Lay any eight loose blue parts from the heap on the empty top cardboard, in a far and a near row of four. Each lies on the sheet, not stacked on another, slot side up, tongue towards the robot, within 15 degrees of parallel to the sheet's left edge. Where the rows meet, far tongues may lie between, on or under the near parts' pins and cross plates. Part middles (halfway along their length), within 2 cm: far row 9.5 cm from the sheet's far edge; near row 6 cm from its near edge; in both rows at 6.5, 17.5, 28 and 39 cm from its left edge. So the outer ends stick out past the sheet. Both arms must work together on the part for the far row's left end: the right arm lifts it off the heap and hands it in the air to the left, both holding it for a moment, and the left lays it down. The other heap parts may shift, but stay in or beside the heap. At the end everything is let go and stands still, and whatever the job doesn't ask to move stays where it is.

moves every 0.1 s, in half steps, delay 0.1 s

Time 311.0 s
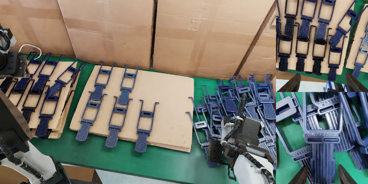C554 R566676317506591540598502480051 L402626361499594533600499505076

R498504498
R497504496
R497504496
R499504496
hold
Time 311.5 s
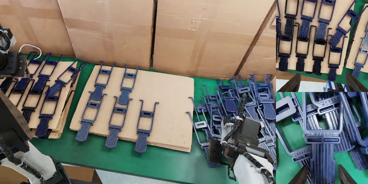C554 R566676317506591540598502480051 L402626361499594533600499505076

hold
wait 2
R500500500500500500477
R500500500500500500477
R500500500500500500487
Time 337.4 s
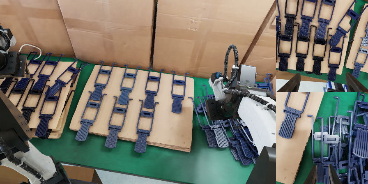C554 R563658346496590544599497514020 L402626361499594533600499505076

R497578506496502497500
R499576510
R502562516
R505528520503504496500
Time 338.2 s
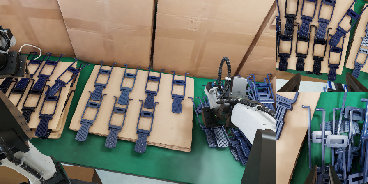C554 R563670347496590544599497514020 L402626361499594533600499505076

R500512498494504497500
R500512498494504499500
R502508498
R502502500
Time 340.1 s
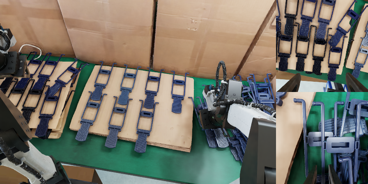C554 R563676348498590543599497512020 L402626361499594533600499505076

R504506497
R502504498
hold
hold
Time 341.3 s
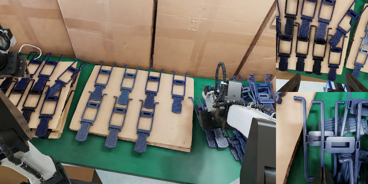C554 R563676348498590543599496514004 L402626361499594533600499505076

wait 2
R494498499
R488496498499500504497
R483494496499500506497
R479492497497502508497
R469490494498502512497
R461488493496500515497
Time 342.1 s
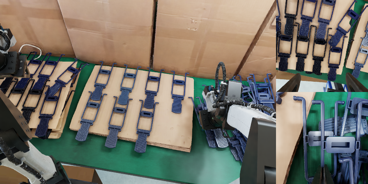C554 R563676348498590543599496513004 L402626361499594533600499505076

R452486490496500517497
R446482489496498519497
R444480489497498521497
R444478489497498523497
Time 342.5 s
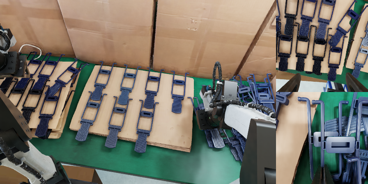C554 R560676347496591542599499512004 L402626361499594533600499505076

R455478492499498520497
R463480495500498516497
R469474496502498514497
R471468498502496512497
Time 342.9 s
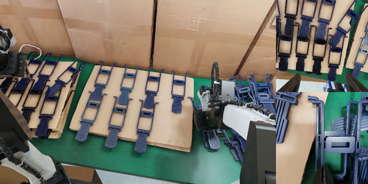C554 R557676347492591540599504511004 L402626361499594533600499505076

R473448497501496510497
R478428501503496508497
R480406505505496507497
R482398502505498507497
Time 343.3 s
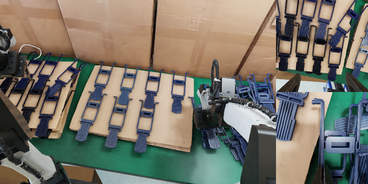C554 R555671346491591539599505511004 L402626361499594533600499505076

R481414496503498508497
R483434490501498508497
R482458486499496508497
R483470490499496506497
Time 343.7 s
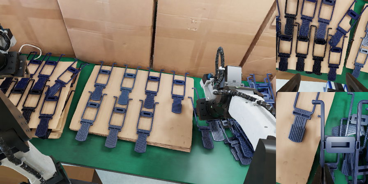C554 R555661347490591541599505511004 L402626361499594533600499505076

R483472496503498506497
R484472500505498505497
R486472502507498505497
R486472504507498505497
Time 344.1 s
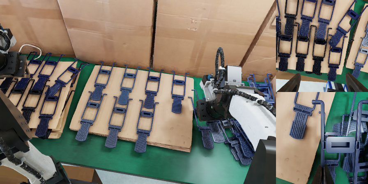C554 R555661346490592538599506511004 L402626361499594533600499505076

R487474506507498505497
R491482505504498503497
R494492501
hold
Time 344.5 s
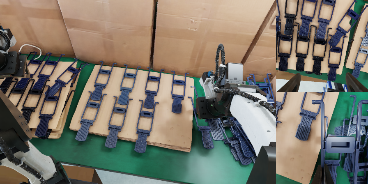C554 R553657347488590541599508512005 L402626361499594533600499505076

hold
hold
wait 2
R492500499500504500497
R485502496500506498497
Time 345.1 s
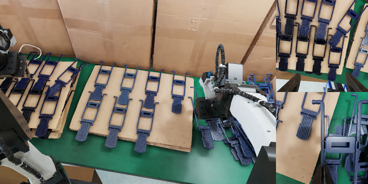C554 R553658346487591541599508512004 L402626361499594533600499505076

R464508491497516496497
R451516482493526493497
R430528471489536489497
R418540462486544488497
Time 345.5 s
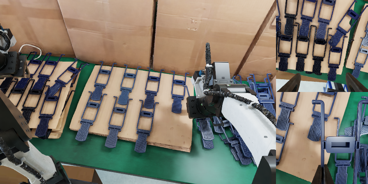C554 R543656346487590541599509511004 L402626361499594533600499505076

R424552460486552484497
R436558460486558482497
R476578473486552482497
R506586487490542483497
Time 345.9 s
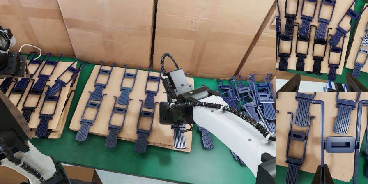C554 R523660340494593537600507498004 L402626361499594533600499505076

R528576500496532486497
R531570504500522488497
R525558509503514490497
R523548509505510489497
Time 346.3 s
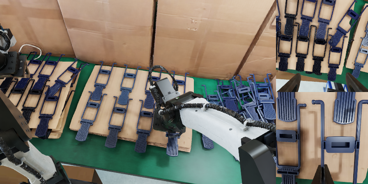C554 R523669338501595533599505485004 L402626361499594533600499505076

R523538507505508489497
R523532505502506488497
R523528503500506488497
R524528501500506488497
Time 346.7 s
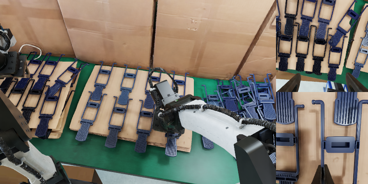C554 R523670339501594534598505483004 L402626361499594533600499505076

R524528501500506488497
R524528499500504488497
R522524497499504490497
R516514500499502492497
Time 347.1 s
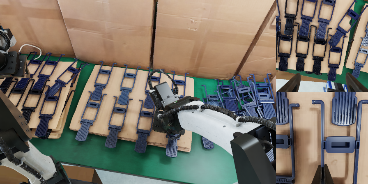C554 R524673339504594534598503482004 L402626361499594533600499505076

R506504503
hold
hold
hold
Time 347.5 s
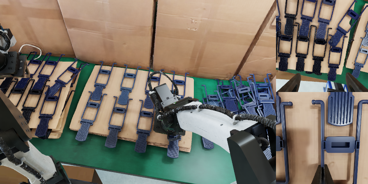C554 R525674340506594535598500482004 L402626361499594533600499505076

hold
R500500498498500500517
R500500498498500500517
R500500498498500500513
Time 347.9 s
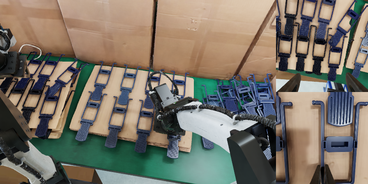C554 R525674340506594535598500482014 L402626361499594533600499505076

hold
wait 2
R499486496
R499474494
R498444488
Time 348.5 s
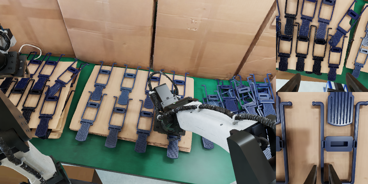C554 R526674339507594534598500482020 L402626361499594533600499505076

R498414484
R525394489
R553390489502498502500
R589402490
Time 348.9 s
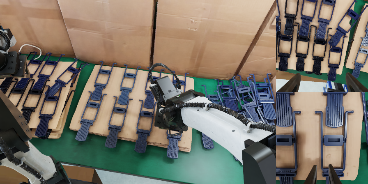C554 R527663340506593536598501481020 L402626361499594533600499505076

R612414489492492499500
R614418491490484501500
R608416494492478501500
R602414495494474503500
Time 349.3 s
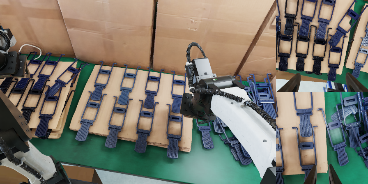C554 R547650342510593534597499475020 L402626361499594533600499505076

R596414495497474504500
R586422497495474505500
R576434498493474505500
R556452497491474507500
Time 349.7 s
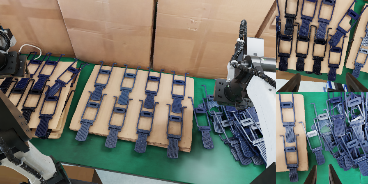C554 R568636343510593535597498478020 L402626361499594533600499505076

R542460495493476507500
R519470493495478507500
R505476495497482508500
R493486495499486508500
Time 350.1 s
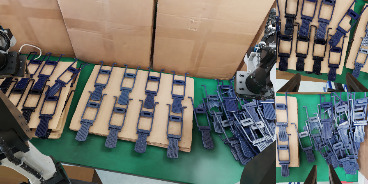C554 R578630344509594532599497483020 L402626361499594533600499505076

R488490498501490508500
R486492498501492508500
R486490500503494508500
R486490502503494508500
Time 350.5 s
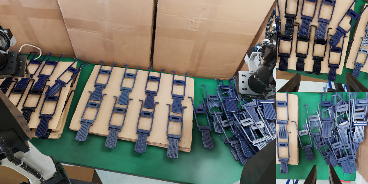C554 R579630343507595531599497486020 L402626361499594533600499505076

R488490502503494506500
R490490501503496506500
R494494501
R496498501
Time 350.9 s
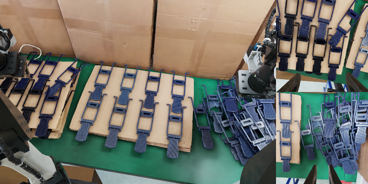C554 R577629343504595532599500488020 L402626361499594533600499505076

hold
hold
hold
hold
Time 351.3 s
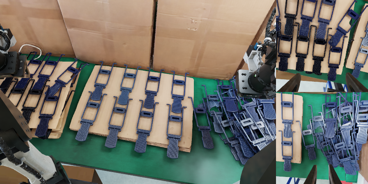C554 R577629343503595533599501489020 L402626361499594533600499505076

hold
hold
hold
hold
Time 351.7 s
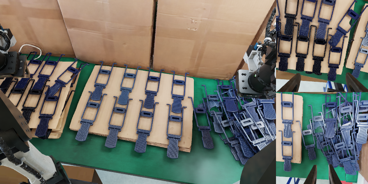C554 R577629343503595533599501489020 L402626361499594533600499505076

hold
hold
hold
hold
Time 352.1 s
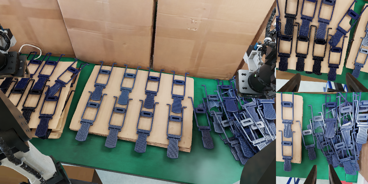C554 R577629343503595533599501489020 L402626361499594533600499505076

hold
hold
hold
hold
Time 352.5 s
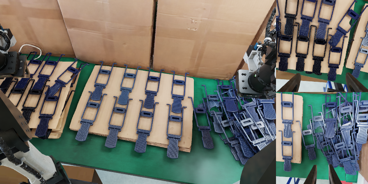C554 R577629343503595533599501489020 L402626361499594533600499505076

done
